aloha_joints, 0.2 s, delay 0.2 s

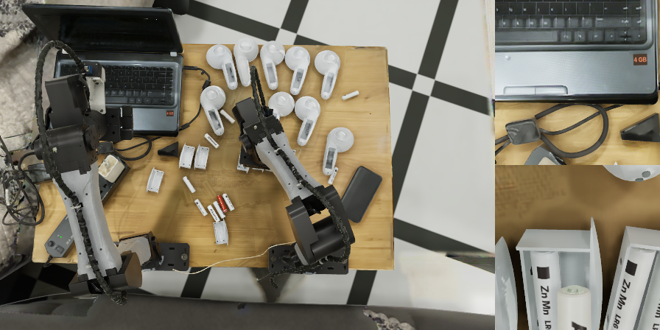R joints 27 94 61 -58 0 33, 241 -76 51, -2 0 -100, -10 -99 1, 10. L joints 13 77 99 -84 5 12, 277 248 306, 48 2 -88, -1 -100 -2, 93. Camera -17 -50 1263, 20 1 -98, 2 -100 0
[0.221, 1.345, 1.727, -1.461, 0.088, 0.213, 1.00, 0.476, 1.635, 1.058, -1.012, -0.002, 0.576, 0.11]

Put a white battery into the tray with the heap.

[0.221, 1.345, 1.727, -1.461, 0.088, 0.213, 1.00, 0.464, 1.664, 1.041, -0.953, 0.000, 0.564, 0.05]
